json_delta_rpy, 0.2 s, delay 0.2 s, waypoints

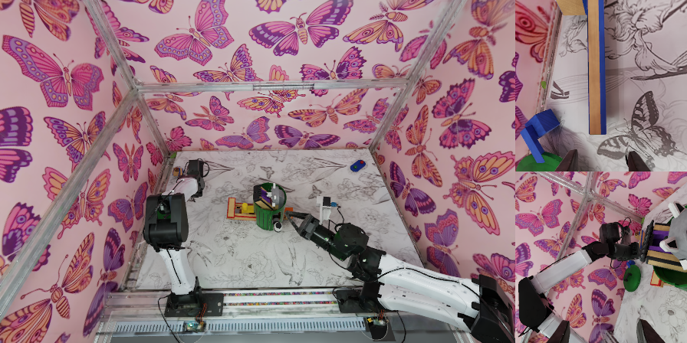R 205 -28 269, 63 78 -1, 31 -26 -92, 50. L 449 405 53, 36 52 -78, 21 -86 -47, 39. Camera -105 73 888, 62 0 -78, -2 -100 -1

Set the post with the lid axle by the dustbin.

{"right": {"position": {"x": 0.5, "y": -0.2, "z": -0.1}, "rotation": {"roll": -0.4, "pitch": 0.2, "yaw": -0.2}}, "left": {"position": {"x": 10.2, "y": 17.5, "z": -14.7}, "rotation": {"roll": -0.2, "pitch": -0.6, "yaw": 0.2}, "grip": 0.40}}
